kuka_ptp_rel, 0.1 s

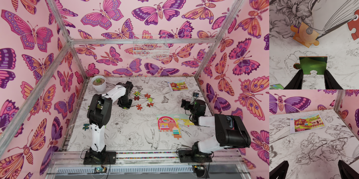R joints -8 87 21 41 1 2, 379 -357 94, 90 -13 -42, -16 -99 -3, 92. L joints -24 115 88 -63 1 -9, 341 150 63, -2 -1 -100, -26 -97 1, 40. Camera -137 90 879, 63 -1 -77, -2 -100 0

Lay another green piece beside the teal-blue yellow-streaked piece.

L: PTP_REL {A1 1.43, A2 -0.85, A3 -1.05, A4 -0.03, A5 0.08, A6 0.72}
L: GRIP(35.6)
